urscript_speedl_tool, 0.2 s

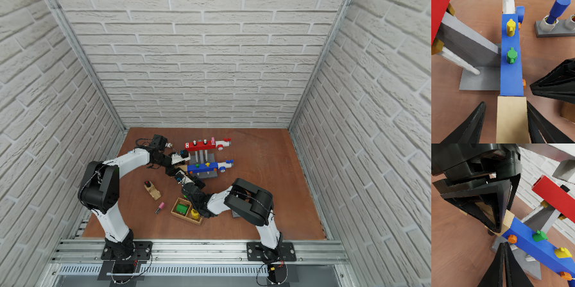R -131 808 453, -31 34 89, 76 -48 45, 0. L -172 800 505, 65 75 13, 16 3 -99, 58. Camera 889, 0 77 64, 100 0 0

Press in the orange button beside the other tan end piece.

speedl(in_tool([-0.001, 0.002, -0.001, 0.00, 0.00, 0.00]), a=5) # right
rq_move(255) # right
speedl(in_tool([0.001, -0.002, -0.001, 0.00, 0.00, 0.00]), a=5) # left
rq_move(85) # left
